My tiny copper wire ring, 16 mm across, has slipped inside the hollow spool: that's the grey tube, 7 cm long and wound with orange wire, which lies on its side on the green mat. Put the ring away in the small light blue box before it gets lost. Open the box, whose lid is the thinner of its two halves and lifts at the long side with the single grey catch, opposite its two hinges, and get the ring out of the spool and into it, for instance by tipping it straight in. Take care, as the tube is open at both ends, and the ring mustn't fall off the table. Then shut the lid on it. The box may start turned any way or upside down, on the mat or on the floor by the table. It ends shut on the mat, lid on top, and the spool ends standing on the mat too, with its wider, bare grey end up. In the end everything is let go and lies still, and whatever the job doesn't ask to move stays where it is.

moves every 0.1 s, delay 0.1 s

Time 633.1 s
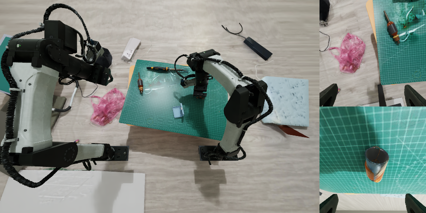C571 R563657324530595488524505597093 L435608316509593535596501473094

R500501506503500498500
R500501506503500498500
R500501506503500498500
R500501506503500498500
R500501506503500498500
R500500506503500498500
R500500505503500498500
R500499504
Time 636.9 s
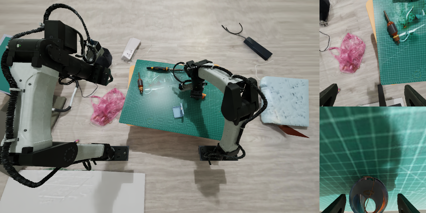C571 R563672326532594492525500597071 L434608316509593535596501473094

R501504497
R501504497
R501504497
R501504497
R501504497
R501503497
R501502497
R500501498
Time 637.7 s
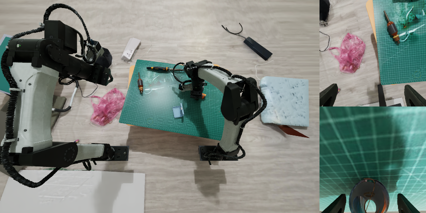C571 R563672325532594491525501597071 L434608316509593535596501473094

hold
hold
R500500499499500500495
R500500499499500500495
R500500499499500500490
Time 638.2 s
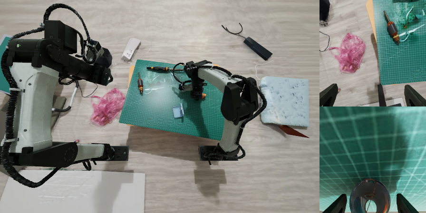C571 R564673325532594491525501597067 L434608316509593535596501473094

R500500500499500500490
R500499500500500500490
R500499500500500500490
R500498500500500501490
